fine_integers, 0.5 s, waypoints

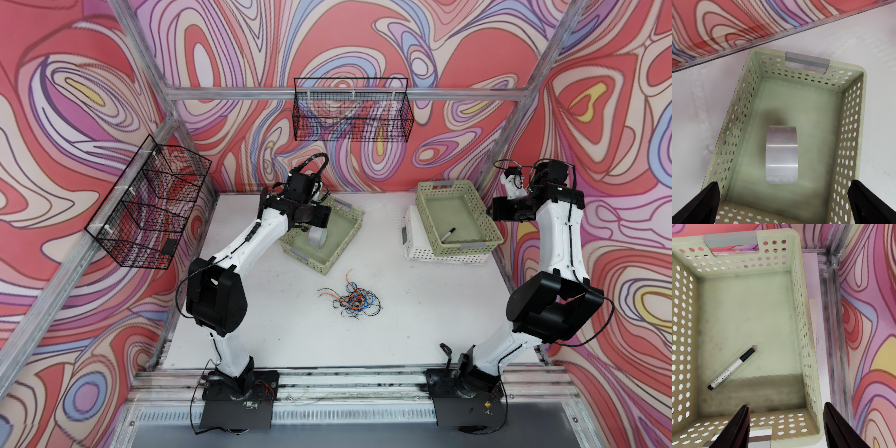R 412 -442 259, 59 0 -81, -1 -100 -1, 49. L 455 114 208, 62 -21 -75, -33 -94 -1, 84. Camera -130 50 879, 63 -1 -78, -1 -100 0
41187,-44201,25921,-29836,210,-9755,4944,45521,11361,20798,28009,-4875,10528,8411

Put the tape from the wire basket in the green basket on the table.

41208,-44216,25931,-29832,230,-9751,4981,45338,11435,20997,27960,-4832,10507,8484
